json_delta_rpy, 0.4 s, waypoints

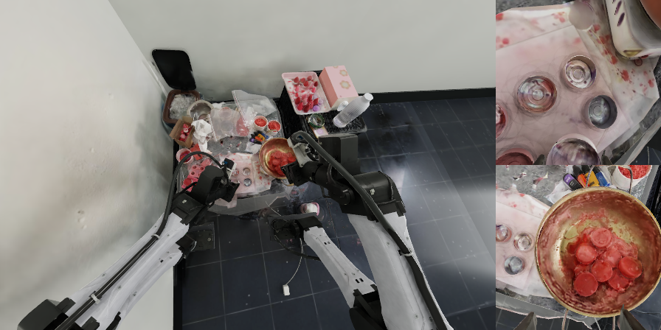R 232 -182 198, 47 19 -86, 34 -94 -3, 59. L 210 24 70, 32 -53 -78, -53 -79 32, 37. Camera 112 2 654, 28 -8 -96, -11 -99 5

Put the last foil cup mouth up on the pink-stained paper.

{"right": {"position": {"x": 0.3, "y": -4.3, "z": -4.0}, "rotation": {"roll": -1.6, "pitch": 0.8, "yaw": 0.3}, "grip": 0.65}, "left": {"position": {"x": 4.2, "y": -4.5, "z": -12.1}, "rotation": {"roll": 14.2, "pitch": -6.8, "yaw": -14.5}, "grip": 0.34}}
